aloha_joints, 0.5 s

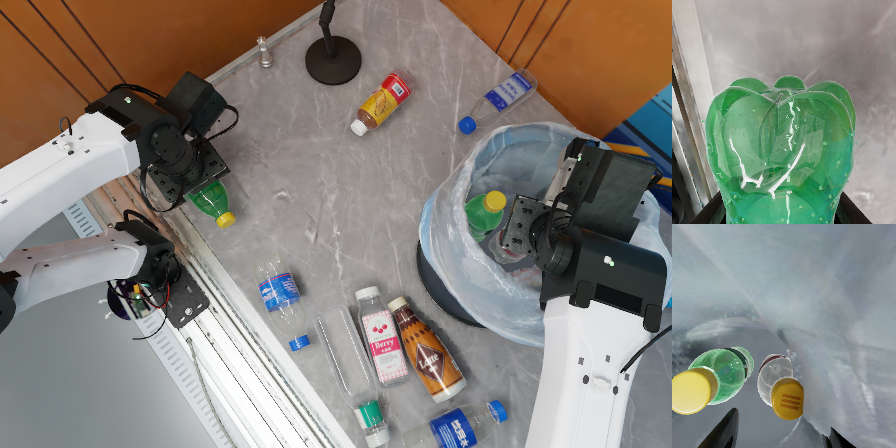R joints 31 127 128 -61 6 -4, 476 -43 181, 48 16 -86, 52 -85 13, 56. L joints 18 61 38 -62 -6 -69, 147 369 60, 4 11 -99, 100 -5 4, 58. Camera 148 -1 747, 18 23 -96, 77 -63 0
[0.312, 1.062, 0.661, -1.088, -0.099, -1.202, 0.63, 0.533, 2.209, 2.231, -1.069, 0.104, -0.077, 0.61]

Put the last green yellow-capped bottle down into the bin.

[0.320, 1.080, 1.023, -1.486, -0.097, -1.195, 0.56, 0.486, 2.107, 2.432, -1.263, 0.017, -0.056, 0.61]
